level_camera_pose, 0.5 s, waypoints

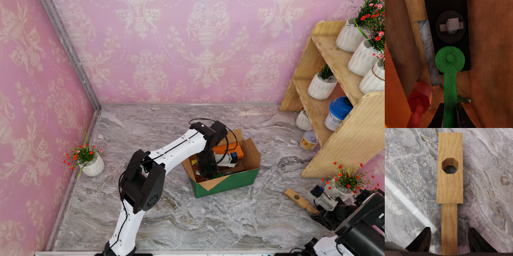R 465 868 284, -33 88 33, 72 0 70, 48. L 63 809 416, 16 98 -8, 12 -10 -99, 16. Camera 891, 0 78 62, 100 0 0
R616717321467588533572500570048 L516702354516598492512490401016

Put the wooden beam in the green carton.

R616717321467588534572500570048 L514704353512599490511489401000
